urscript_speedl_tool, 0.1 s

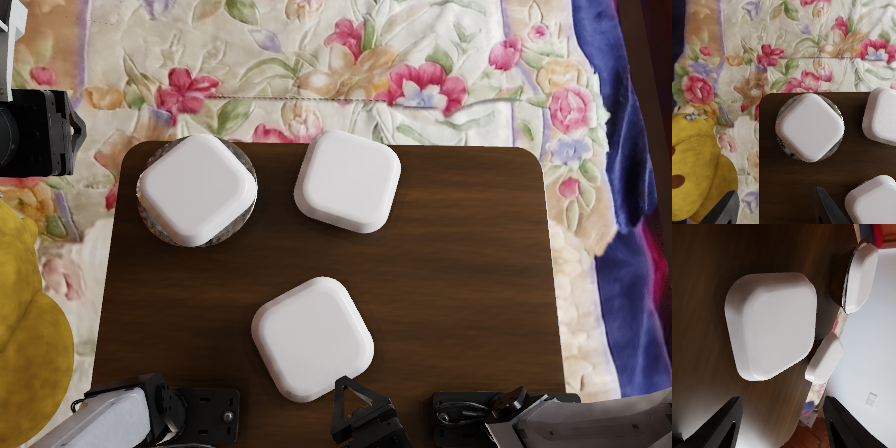R 25 620 -40, -35 66 66, -30 -75 59, 61. L -263 430 211, 0 88 47, 100 1 -1, 54. Camera 747, 1 96 27, 100 -1 0

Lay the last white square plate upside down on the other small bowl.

halt
